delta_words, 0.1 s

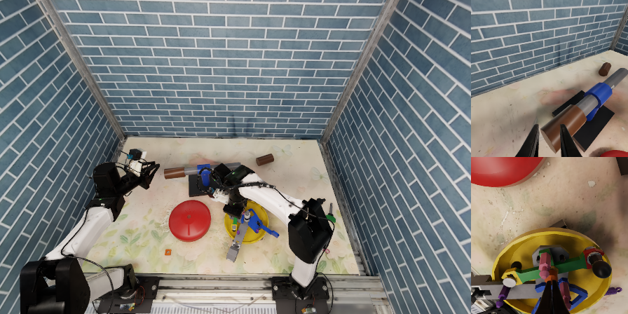R 16 779 352, 0 100 2, 41 -2 91, 0. L -304 667 488, 49 27 83, 86 -1 -51, 20. Camera 899, 1 78 63, 100 -2 0

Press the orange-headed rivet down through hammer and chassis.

R down 6 tipaway 0 L right 0 tipaway 0 open 1
